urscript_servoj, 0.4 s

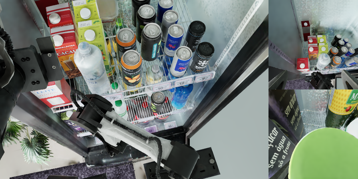R joints 47 184 65 78 30 24, 319 60 149, 81 13 -58, 17 -99 0, 74. L joints -16 58 96 -71 -8 -8, 236 117 849, 84 -10 -54, -9 -99 5, 94. Camera -17 -15 1210, 35 -8 -93, -23 -97 0
servoj([0.8215, 3.2126, 1.1294, 1.3591, 0.5265, 0.4144]) # right
rq_move(55) # right
servoj([-0.2729, 1.0169, 1.6726, -1.2316, -0.1324, -0.1433]) # left
rq_move(0) # left

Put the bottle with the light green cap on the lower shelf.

servoj([0.8269, 3.1956, 1.1181, 1.3551, 0.5345, 0.4197]) # right
rq_move(52) # right
